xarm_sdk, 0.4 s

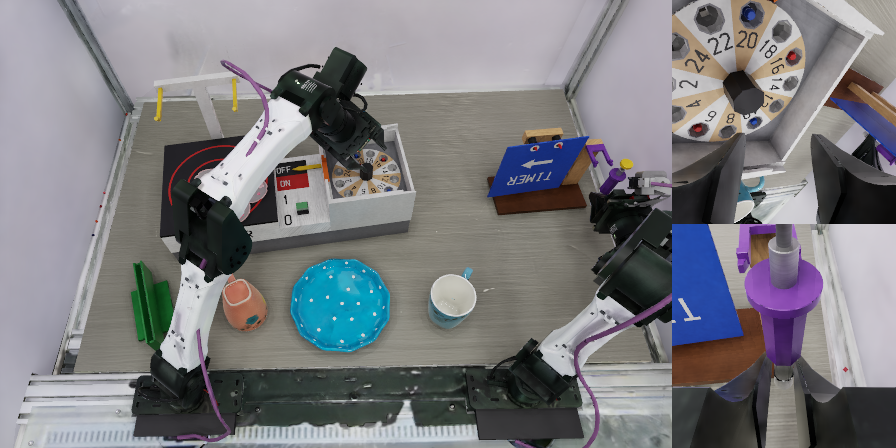R 358 -514 96, 99 -2 -11, -2 -100 -2, 14. L 408 -40 195, 37 -33 -87, 55 -68 49, 48. Camera -193 7 938, 51 2 -86, -1 -100 -3
right.set_servo_cartesian([358.2, -514.1, 96.3, -168.5, -83.8, -12.7])
right.set_gripper_position(137)
left.set_servo_cartesian([407.9, -40.0, 195.2, 150.8, -4.2, 41.1])
left.set_gripper_position(466)

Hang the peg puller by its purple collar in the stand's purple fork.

right.set_servo_cartesian([357.2, -513.1, 94.7, -166.1, -83.4, -15.1])
right.set_gripper_position(0)
left.set_servo_cartesian([408.0, -37.6, 188.2, 152.5, -4.4, 41.6])
left.set_gripper_position(476)
